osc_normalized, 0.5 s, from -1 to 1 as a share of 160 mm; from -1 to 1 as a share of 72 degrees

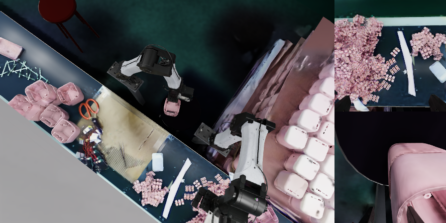R -88 -26 594, 9 0 -100, 91 40 8, 40. L 276 358 1045, 50 3 -87, 0 -100 -3, 95. Camera 155 103 1728, -13 -9 -99, -58 81 0

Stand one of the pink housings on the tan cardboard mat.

[-0.004, 0.000, -0.002, 0.004, 0.000, 0.000, 0.16, 0.000, 0.000, 0.000, 0.000, 0.000, 0.000, -1.00]
